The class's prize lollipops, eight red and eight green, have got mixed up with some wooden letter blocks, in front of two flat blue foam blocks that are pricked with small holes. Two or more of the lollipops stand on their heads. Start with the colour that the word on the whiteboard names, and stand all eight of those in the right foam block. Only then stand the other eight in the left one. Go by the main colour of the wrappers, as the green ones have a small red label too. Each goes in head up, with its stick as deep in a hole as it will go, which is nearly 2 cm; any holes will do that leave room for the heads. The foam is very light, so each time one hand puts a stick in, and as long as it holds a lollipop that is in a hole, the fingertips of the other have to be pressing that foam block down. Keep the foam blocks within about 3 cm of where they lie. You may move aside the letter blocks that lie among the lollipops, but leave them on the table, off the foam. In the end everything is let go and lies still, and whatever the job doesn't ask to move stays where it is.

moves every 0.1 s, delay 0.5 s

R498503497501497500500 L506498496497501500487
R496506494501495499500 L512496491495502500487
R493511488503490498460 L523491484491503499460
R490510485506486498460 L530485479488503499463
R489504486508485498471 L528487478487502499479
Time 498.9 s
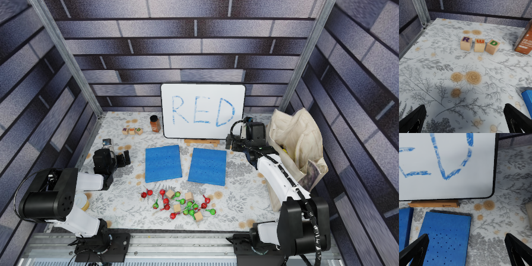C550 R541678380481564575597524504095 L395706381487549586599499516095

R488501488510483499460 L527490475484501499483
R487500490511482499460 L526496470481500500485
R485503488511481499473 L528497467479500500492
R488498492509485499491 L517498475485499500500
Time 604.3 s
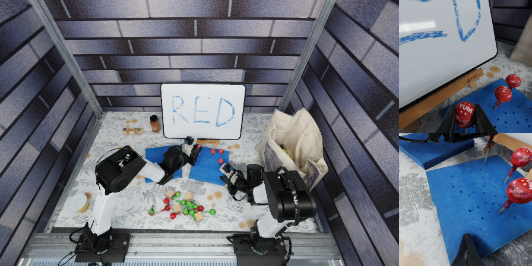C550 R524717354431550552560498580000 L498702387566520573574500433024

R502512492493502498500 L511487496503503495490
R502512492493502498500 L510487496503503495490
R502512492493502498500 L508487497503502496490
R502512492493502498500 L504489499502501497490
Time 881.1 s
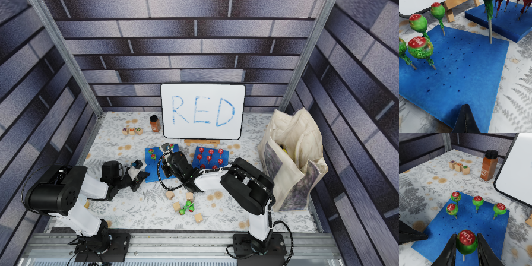C550 R458695370441540570577502564026 L436717357568550554560505420000

R485469508513497511490 L499512490493499501500
R487474509511498510490 L499512490493499501500
R488477508510498510490 L498512490493499501500
R489477508509498509490 L498512490493499501500
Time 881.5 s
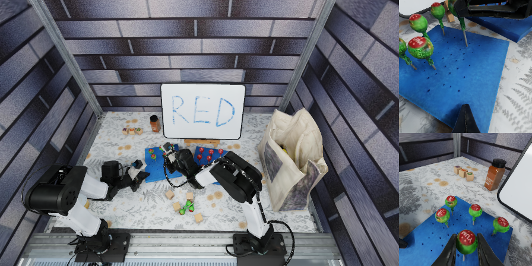C550 R456701376431532565568496573026 L436717357568550554560505420000

R489478508509499509490 L499512490493499501500
R490481508508499508490 L499512490492499501500
R491481508507499508490 L499512490492499501500
R492483507506499507490 L498512491493499501500
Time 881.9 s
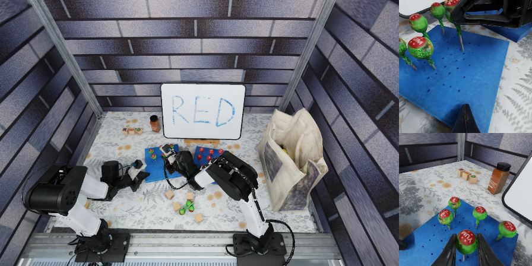C550 R455702376429528565566494575026 L436717357568550554560505420000

R492485507506499506490 L499512490493499501500
R492485506505499506490 L499512490493499501500
R493485506505499505490 L499512490492499501500
R493485506504500505490 L498512491493499501500
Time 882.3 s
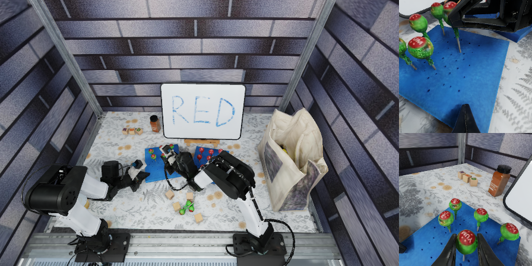C550 R454702377428524565565494575026 L436717357568550554560505420000

R493485506504499505490 L498512491493499501500
R493485506504499505490 L499512490493499501500
R493485506504499504490 L499512490493499501500
R494485506504500504490 L499512490492499501500
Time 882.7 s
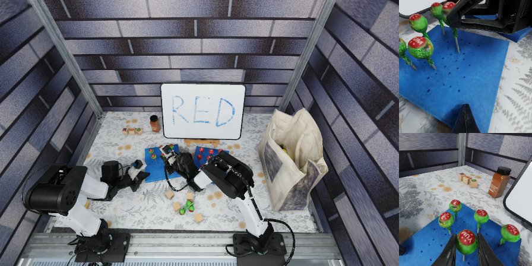C550 R454702377427522565565494575026 L436717357568550554560505420000

R495486505504500504490 L498512490492499501500
R497487504504500504490 L499512490493499501500
R498489503503500503490 L499512490493499501500
R499492502 L499512490492499501500
R500494501 L498512491493499501500
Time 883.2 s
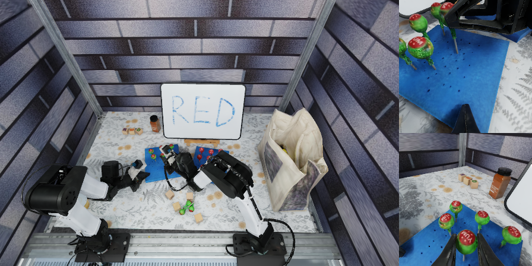C550 R453702377427521565565494576026 L436717357568550554560505420000

R500496500 L498512490493499501500
R500498500 L499512490493499501500
L499512490492499501500
L499512490492499501500
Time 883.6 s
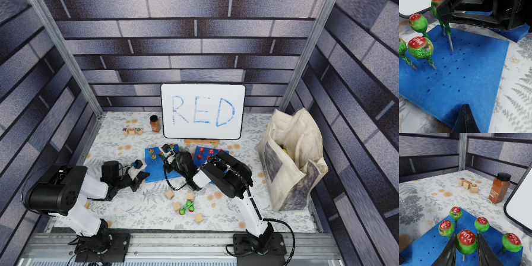C550 R452700378426518565565494576026 L436717357568550554560505420000

L498512490493499501500
R500502500499500499490 L499512490493499501500
R500505500498500498490 L499512490493499501500
R501508500497500497490 L499512490493499501500
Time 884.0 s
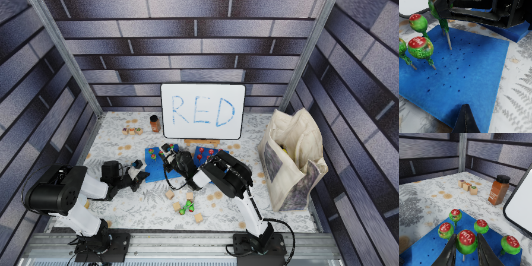C550 R452699378426517565565494576026 L436717357568550554560505420000

R501511499496500496490 L498512491493499501500
R501512499496500495490 L498512491492499501500
R502512499496500496490 L498512490493499501500
R501510499497500496490 L499512490492499501500
R501509499497500497490 L499512490492499501500
R501509499497500497490 L499512490493499501500
R500509500 L499512490493499501500
R500510500498500499490 L499512490493499501500
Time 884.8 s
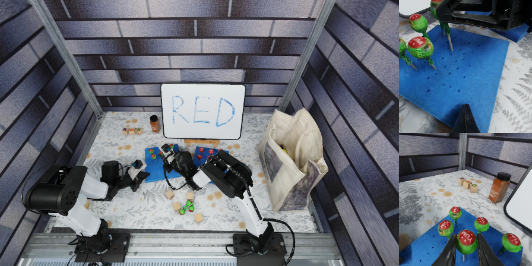C550 R452700378426519565565494576026 L436717357568550554560505420000

R499511501 L498512490492499501500
R499514501499500499490 L498512491492499501500
R498513501 L498512490493499501500
R499514501500500500490 L499512490493499501500
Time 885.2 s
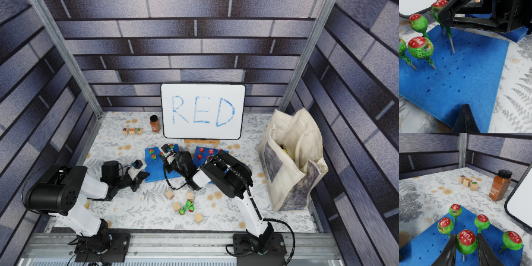C550 R452701378427521565565493576026 L436717357568550554560505420000

R499516501 L499512490492499501500
R500515501 L499512490492499501500
R500513501 L499512490493499501500
R500508500 L498512490493499501500
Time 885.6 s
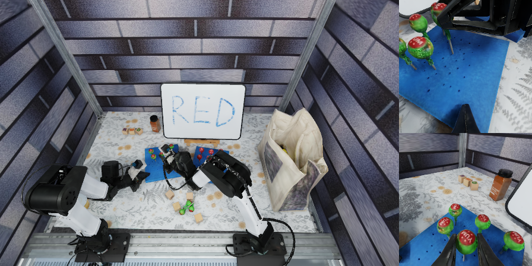C550 R451702379427520565565493576026 L436717357568550554560505420000

R500507500 L498512490493499501500
R501506500 L498512490493499501500
R501506500 L499512490493499501500
R501506500 L499512490493499501500
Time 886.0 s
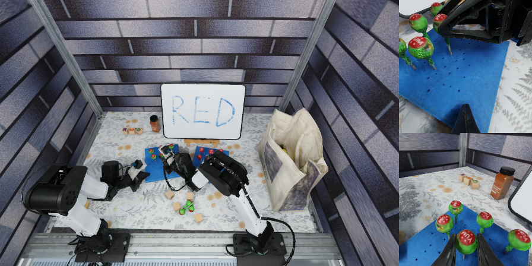C550 R451705379426520565565493576026 L436717357568550554560505420000

R501506500 L499512490493499501500
R501506500 L499512490493499501500
R501504500 L498512490492499501500
R501503501 L498512491493499501500
R501502500 L499512491493499501500
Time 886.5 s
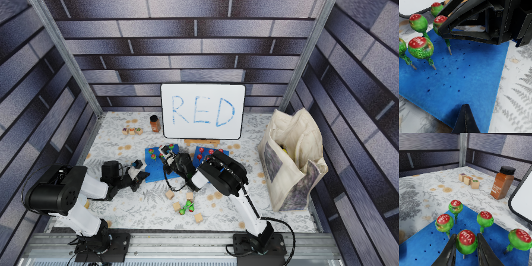C550 R451705379426520565565493576026 L436717357568550554560505420000

R501502500 L499512490493499501500
R501502500 L499512490492499501500
R500502500 L498512490492499501500
R500502500 L498512491493499501500
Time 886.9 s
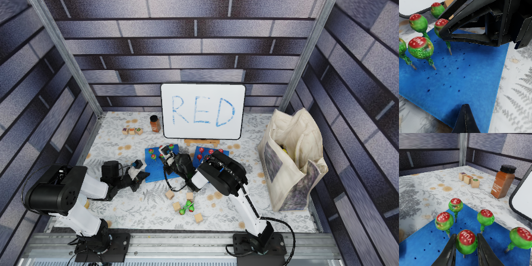C550 R451706379426520564565493576026 L436717357568550554560505420000

R500502500 L499512490493499501500
R500502500 L499512490493499501500
R500502500 L499512490493499501500
L498512491493499501500
L498512490492499501500
R500501500500500500514 L499512490493499501500
R500501500500500500510 L499512490493499501500
R500501500500500500508 L499512490493499501500
L498512491493499501500
L498512490492499501500
R500498500 L499512490492499501500
R503496497 L499512490493499501500
R506494494 L499512490493499501500
R515489485500501501500 L498512490493499501500
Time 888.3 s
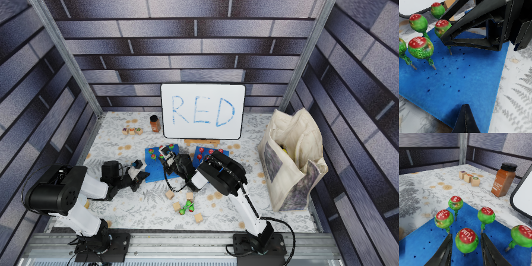C550 R451707379426521564565493576036 L436717357568550554560505420000

R522482476499502501500 L498512490493499501500
R524472468497505502500 L499512490492499501500
R520464465497508505500 L499512490492499501500
R513471469496508505500 L499512490493499501500
R512487465492510503500 L498512490493499501500
R516499464488514500500 L498512490493499501500
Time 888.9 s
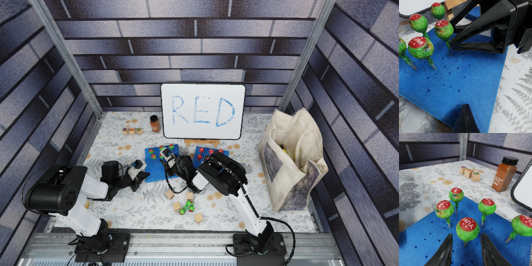C550 R454710376427525564565493576036 L436717357568550554560505420000

R517502467488514500500 L499512490493499501500
R518499465488516500500 L499512490493499501500
R521500465486518500500 L499512490492499501500
R520502470488516500500 L498512490492499501500
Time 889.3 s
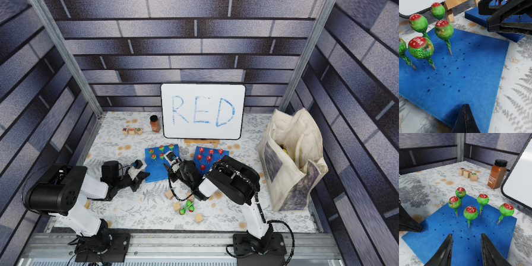C550 R460702367430525567569497572036 L436717357568550554560505420000

R522504467487517500500 L498512490493499501500
R526508466485520498500 L499512490493499501500
R524508471487517498500 L499512490492499501500
R524506469487518498500 L499512490493499501500
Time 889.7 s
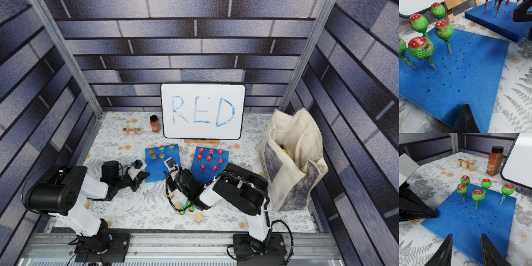C550 R462703355438534571576504564036 L436717357568550554560505420000

R525506469486520498500 L498512490493499501500
R524504463484522498500 L498512490493499501500
R524501460483523499500 L499512490493499501500
R528502464483525498500 L499512490492499501500
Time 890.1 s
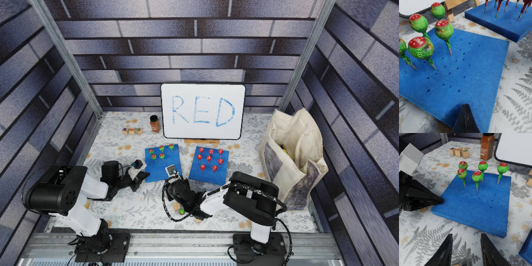C550 R465703344448543574584511553036 L436717357568550554560505420000

R532505466483526497500 L499512490492499501500
R534506469483525496500 L498512490493499501500
R533507473484523495500 L498512490493499501500
R531509480488519493500 L499512490493499501500
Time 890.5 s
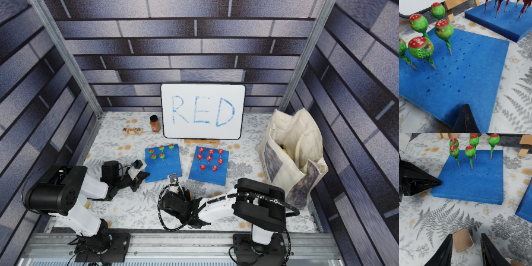C550 R468706332460555573591517538036 L436717357568550554560505420000

R528511481488516493500 L499512490492499501500
R524510481489514493500 L499512490492499501500
R520507482489512494500 L498512490493499501500
R517505484491510495500 L498512490493499501500
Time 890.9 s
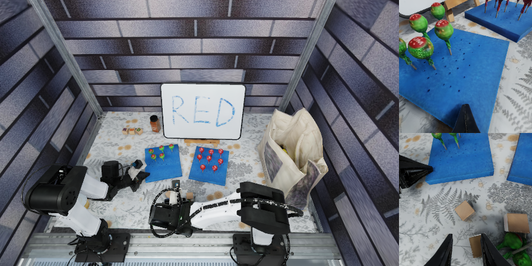C550 R470705321473568568596524515036 L436717357568550554560505420000

R517505485491510495500 L499512490493499501500
R517505485491510495500 L499512490492499501500
R516505485490510494500 L499512490492499501500
R515503488492507495500 L498512490493499501500
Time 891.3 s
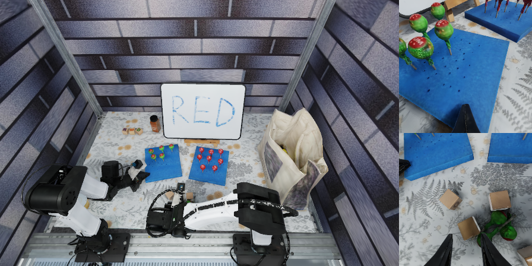C550 R475707317485576563597522496036 L436717357568550554560505420000

R515503490493506494500 L499512490493499501500
R515503491494506494500 L499512490493499501500
R513501494496505495500 L499512490493499501500
R513501496498503495500 L498512491493499501500
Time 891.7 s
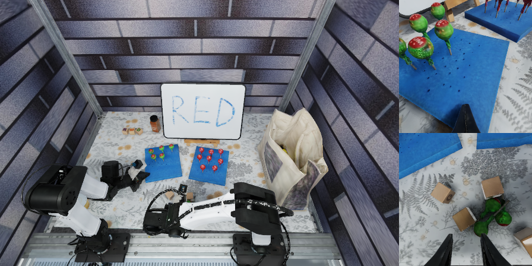C550 R476708313491582557596522484036 L436717357568550554560505420000

R513500497499502495500 L498512491493499501500
R512500497499501495500 L499512490493499501500
R512500498500501495500 L499512490493499501500
R510499499500500495500 L499512490493499501500
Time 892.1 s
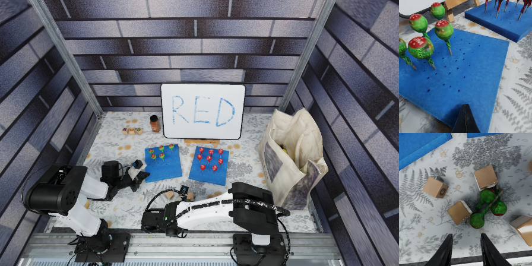C550 R476709311495586551595520477036 L436717357568550554560505420000

R507499500500500497500 L498512491493499501500
R504499500 L498512490492499501500
L499512490493499501500
L499512490493499501500
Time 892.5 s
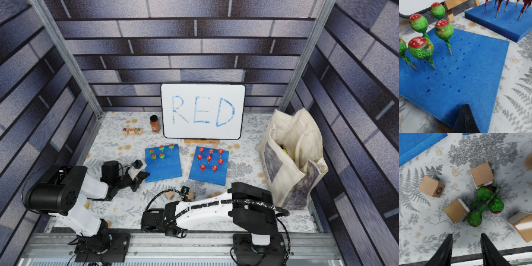C550 R477709310497586550595518474036 L436717357568550554560505420000

L499512490493499501500
L498512490492499501500
L498512490493499501500
R499508503 L499512490492499501500
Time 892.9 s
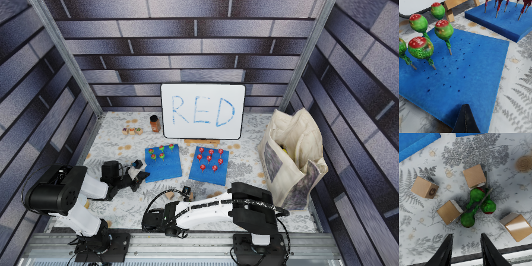C550 R480709310500587550595515474036 L436717357568550554560505420000

R499515506 L499512490492499501500
R499518506 L499512490493499501500
R501522507 L498512491493499501500
R501522507 L498512490493499501500
R501521506 L499512490493499501500
R501518505 L499512490493499501500
R501517505 L499512490493499501500
R502516505 L498512490492499501500
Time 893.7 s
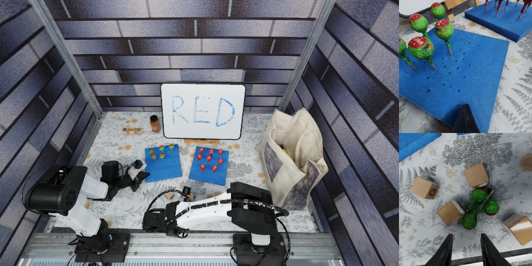C550 R479711311499587550595517474036 L436717357568550554560505420000

R503516504 L498512490493499501500
R503517504 L499512490492499501500
R503515503 L499512490493499501500
R504513503 L499512490493499501500
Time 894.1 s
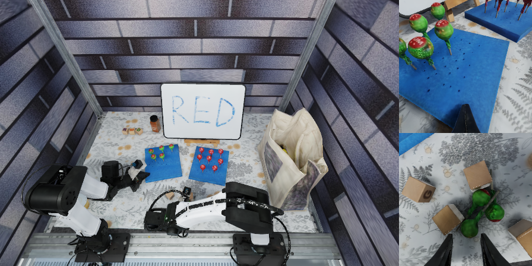C550 R479715312499587550595517474036 L436717357568550554560505420000

R503510502 L498512491493499501500
R503508501 L498512490492499501500
R504508501 L499512490493499501500
R504508501 L499512490492499501500
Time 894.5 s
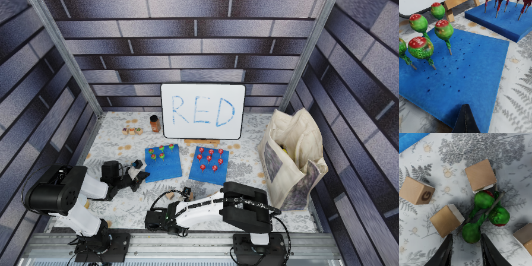C550 R479718313498586550595517474036 L436717357568550554560505420000

R504507501 L499512490493499501500
R503505500500500498465 L498512490493499501500
R501502500500500499465 L498512490492499501500
R500501500500500500477 L499512490493499501500
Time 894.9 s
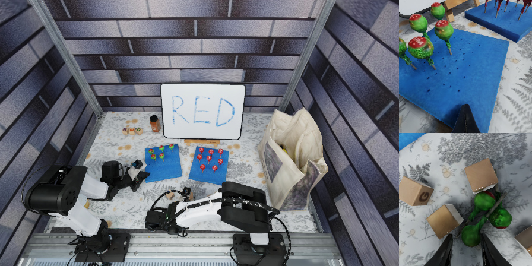C550 R478719313498586550595517474036 L436717357568550554560505420000

R500501500500500500477 L499512490493499501500
R500501500500500500477 L499512490493499501500
L498512491493499501500
L498512490492499501500
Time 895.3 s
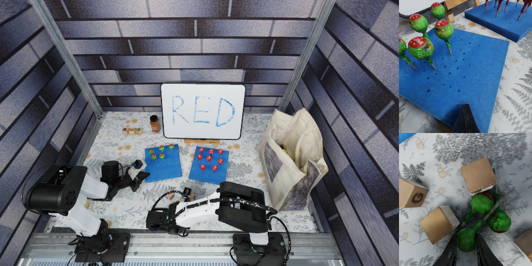C550 R479720314499587550595515474025 L436717357568550554560505420000

L499512490493499501500
L499512490493499501500
L499512490493499501500
L498512490492499501500
L498512490492499501500
L499512490493499501500
L499512490493499501500
L499512490493499501500
L498512490492499501500
L498512490492499501500
L499512490493499501500
R500495500 L499512490493499501500
R500490500 L499512490493499501500
R501474500499500501490 L498512490493499501500
R504458501498501501490 L498512490492499501500
R517446505494503504490 L499512490493499501500
R527438510491505508490 L499512490493499501500
R538453512488506509490 L499512490493499501500
R545474510487505507490 L498512490492499501500
R544492504486503504490 L498512491493499501500
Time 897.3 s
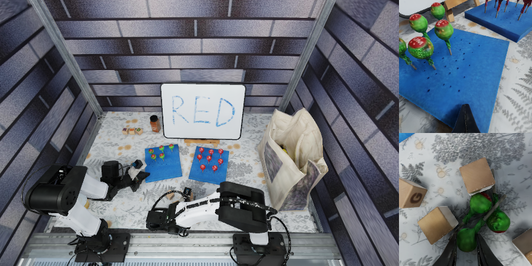C550 R481720314501587550596514474025 L436717357568550554560505420000

R536505502487502504490 L499512490493499501500
R527510502488501506490 L499512490493499501500
R520512503490500508490 L499512490492499501500
R508512502494499508490 L498512490492499501500
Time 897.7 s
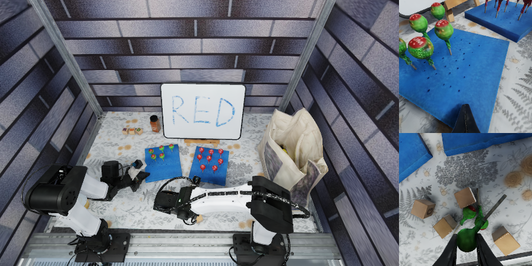C550 R488705318497590543592520465025 L436717357568550554560505420000

R497508502498497509490 L498512490493499501500
R491506502500497509490 L499512490493499501500
R490503503501498508490 L499512490493499501500
R490501505501499507490 L499512490493499501500
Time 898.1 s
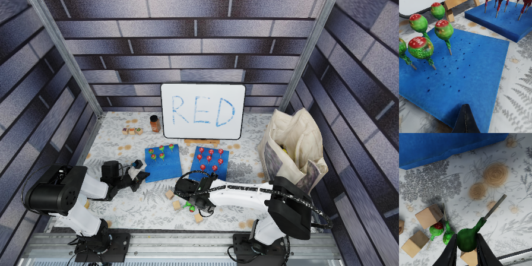C550 R504710320501596530589513456025 L436717357568550554560505420000

R490500504502499506490 L498512491493499501500
R491502504501499505490 L498512490492499501500
R492503503501499504490 L499512490493499501500
R492500503501499504490 L499512490493499501500
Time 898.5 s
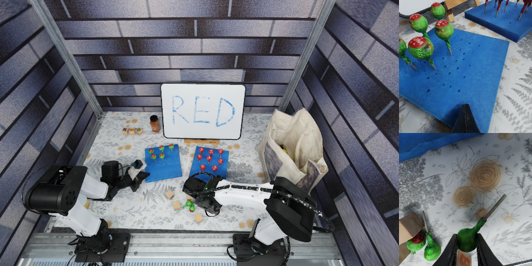C550 R508716320498597524589512456025 L436717357568550554560505420000

R492499503502500504490 L499512490493499501500
R493498503502500504490 L498512490492499501500
R494498502501500503490 L498512491493499501500
R495498501501500503490 L499512490493499501500
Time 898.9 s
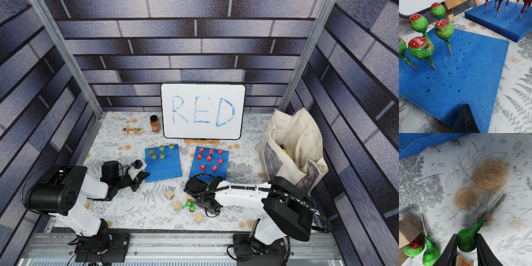C550 R507719320496597524589515456025 L436717357568550554560505420000

R495498501 L499512490493499501500
R496498501 L499512490492499501500
R496498501501500502514 L498512491493499501500
R496498501501500502512 L498512490493499501500
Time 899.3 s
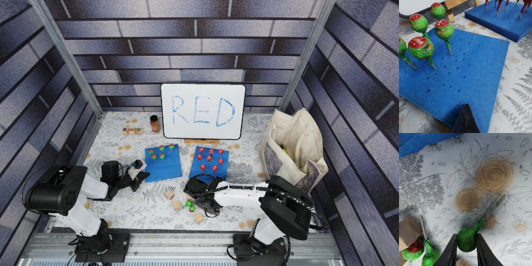C550 R506720321495597525589516456025 L436717357568550554560505420000

R496498501501500502510 L499512490493499501500
R496496501 L499512490493499501500
R497496501 L499512490493499501500
R498496501 L498512490492499501500
R498496501 L498512490493499501500
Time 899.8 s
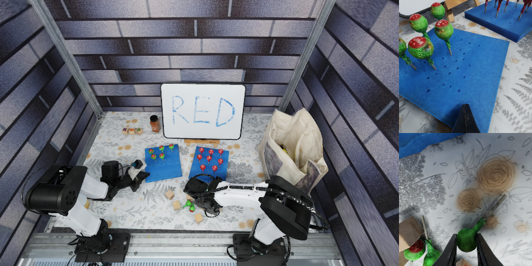C550 R506720321495597525588516456030 L436717357568550554560505420000

R498496501 L499512490493499501500
R498496500 L499512490493499501500
R498496501 L499512490493499501500
R498497501 L498512490493499501500
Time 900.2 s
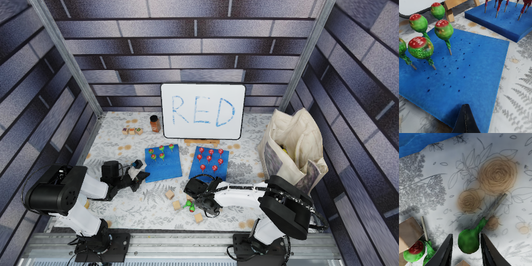C550 R506721321494597525588517456035 L436717357568550554560505420000

R499498501 L498512490493499501500
R498498500 L499512490493499501500
R498498500 L499512490493499501500
R499499501 L499512490493499501500
L498512490492499501500
L498512490492499501500
L499512490493499501500
L499512490493499501500
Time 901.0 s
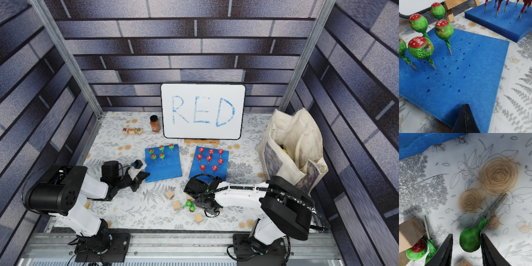C550 R505720321493596526588518456035 L436717357568550554560505420000

R501481496 L499512490493499501500
R501462493 L498512490492499501500
R500463495493498498500 L498512490493499501500
R503478497486497493500 L499512490493499501500
R509499497478495487500 L499512490492499501500
R513510495474493484500 L499512490492499501500
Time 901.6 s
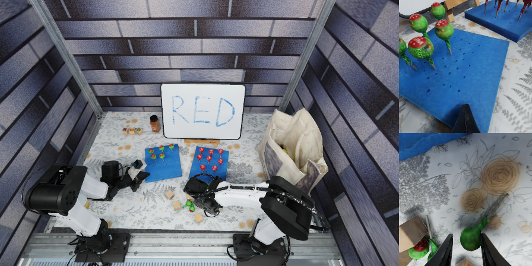C550 R505720321493596526588518456035 L436717357568550554560505420000

R511510492480470486500 L498512490493499501500
R508507490487448489500 L499512491493499501500
R508505489492431492500 L499512490493499501500
R506505492495422494500 L499512490493499501500
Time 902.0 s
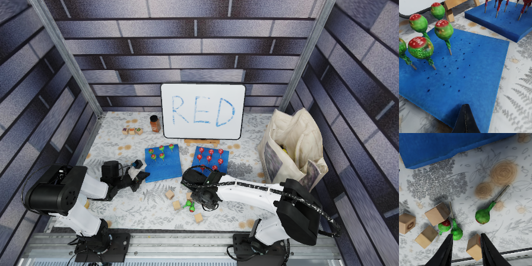C550 R502707323490597522588519456035 L436717357568550554560505420000

R504505495496418495500 L498512490492499501500
R503505497496417496500 L498512491493499501500
R503505497496416496500 L499512490493499501500
R502505497497415496500 L499512490493499501500
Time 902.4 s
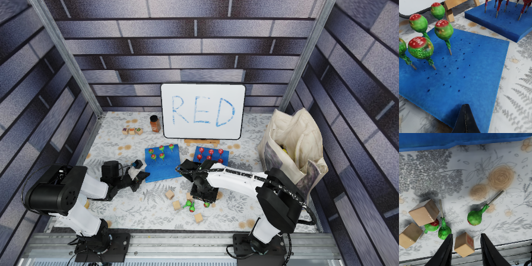C550 R504708323498600505598503479035 L436717357568550554560505420000

R502505498497415496500 L499512490493499501500
R502505498497415496500 L498512491493499501500
R502505499497415496500 L498512490492499501500
R502505499497415496500 L499512490493499501500
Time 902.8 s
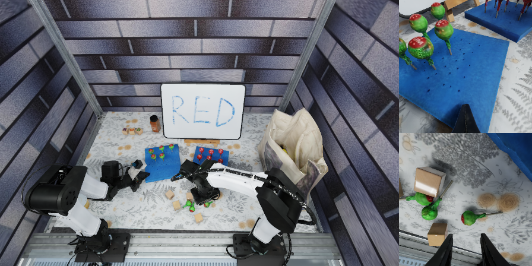C550 R505708322500600502586499552035 L436717357568550554560505420000

R502505498498438497500 L499512490492499501500
R501505497498461497500 L499512490493499501500
R500505496498479498500 L498512490492499501500
R500505496498489498500 L498512490492499501500
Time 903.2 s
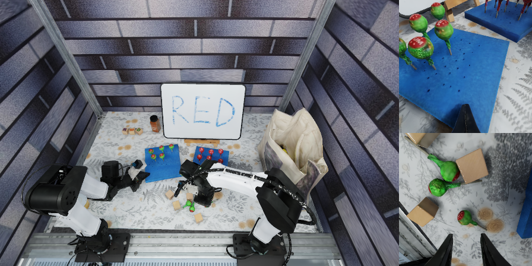C550 R505708323501600501523499597035 L436717357568550554560505420000

R501505496498493498500 L499512490493499501500
R501505496498496498500 L499512490493499501500
R501505496498496498500 L499512490492499501500
R501505496498497498500 L498512491493499501500
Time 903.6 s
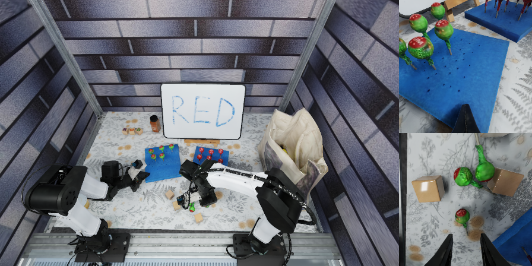C550 R504708324502600501468500595035 L436717357568550554560505420000

R501505496498497498500 L498512491493499501500
R501505497498498498500 L499512490493499501500
R501504497 L499512490493499501500
R501503498 L499512490493499501500
